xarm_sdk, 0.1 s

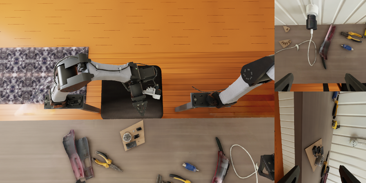R 60 19 65, 89 22 -40, 39 9 92, 69. L 276 442 305, 48 -1 -88, -2 -100 0, 92. Camera 111 -2 841, -19 0 -98, 1 100 0
right.set_servo_cartesian([59.8, 19.3, 65.0, 113.7, -0.3, 103.6])
right.set_gripper_position(639)
left.set_servo_cartesian([276.0, 441.8, 304.5, -180.0, -28.6, -1.0])
left.set_gripper_position(850)

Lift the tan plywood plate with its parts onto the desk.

right.set_servo_cartesian([55.5, 16.1, 71.7, 114.1, -0.6, 103.9])
right.set_gripper_position(644)
left.set_servo_cartesian([275.9, 441.7, 304.6, -180.0, -28.6, -1.0])
